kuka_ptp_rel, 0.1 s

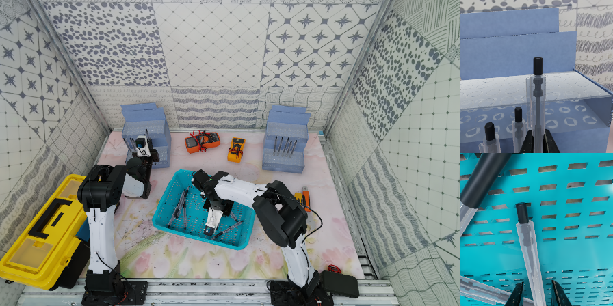R joints 48 117 83 -53 7 -114, 280 -33 27, 11 -5 -99, 33 94 -1, 24. L joints -3 133 60 82 -5 5, 570 293 123, 99 4 13, 5 -100 -6, 9. Camera -115 -67 888, 63 0 -78, 0 -100 1

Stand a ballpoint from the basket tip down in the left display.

R: PTP_REL {A1 0.00, A2 -0.09, A3 -0.11, A4 0.10, A5 0.02, A6 0.03}
R: GRIP(20.6)
L: PTP_REL {A1 0.05, A2 0.11, A3 -0.05, A4 -0.11, A5 0.27, A6 0.04}
L: GRIP(24.0)
